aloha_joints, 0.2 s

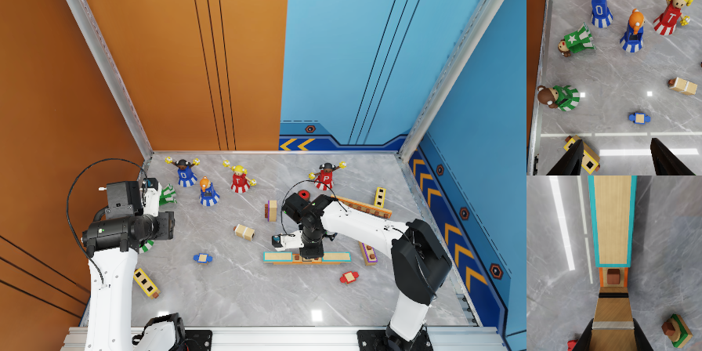R joints 43 105 78 -62 0 -47, 246 -80 64, 0 -1 -100, 100 -1 0, 31. L joints 12 58 69 -67 7 10, 246 337 246, 57 0 -82, 0 -100 0, 61. Camera -122 63 883, 64 0 -77, 0 -100 0
[0.208, 1.018, 1.208, -1.161, 0.121, 0.169, 0.66, 0.744, 1.833, 1.356, -1.087, 0.005, -0.823, 0.33]

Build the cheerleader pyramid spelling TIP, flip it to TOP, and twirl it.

[0.208, 1.018, 1.208, -1.161, 0.121, 0.169, 0.66, 0.744, 1.836, 1.332, -1.127, 0.010, -0.822, 0.00]
